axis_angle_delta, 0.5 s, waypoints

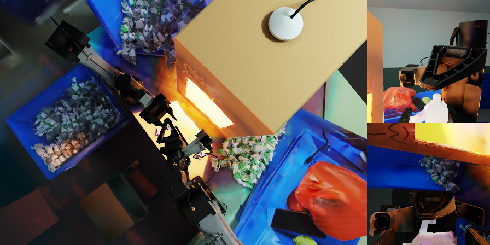R 70 13 318, 43 85 -30, 5 -35 -94, 74. L 72 23 318, 14 -86 49, -99 -16 0, 36. Camera 79 -42 974, 4 6 -100, 80 -60 0

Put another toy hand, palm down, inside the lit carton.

right position: 0.0 0.0 0.0; gripper: 5.3
left rotation: 0.97 -0.14 0.22 0.1; gripper: 3.0
